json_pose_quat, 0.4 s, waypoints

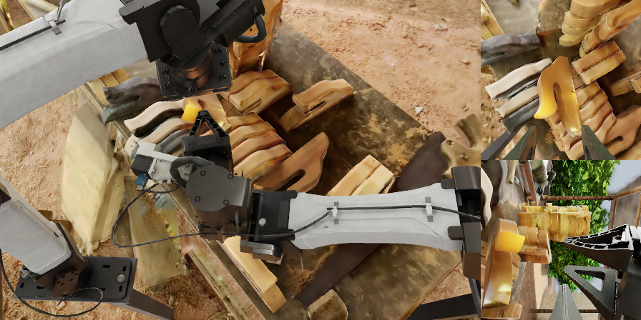R 221 174 207, 98 20 0, 0 1 100, 0. L 283 186 219, 48 6 -88, 19 -98 3, 47. Camera -97 95 657, 47 3 -88, 4 -100 -2
{"right": {"position": [0.221, 0.174, 0.207], "rotation": [0.448, 0.444, 0.551, 0.547], "gripper": 0.000}, "left": {"position": [0.283, 0.186, 0.219], "rotation": [0.008, -0.964, -0.098, -0.248], "gripper": 0.047}}

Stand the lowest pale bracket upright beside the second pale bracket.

{"right": {"position": [0.224, 0.173, 0.197], "rotation": [0.457, 0.445, 0.552, 0.537]}, "left": {"position": [0.281, 0.185, 0.220], "rotation": [0.014, -0.968, -0.092, -0.234], "gripper": 0.048}}
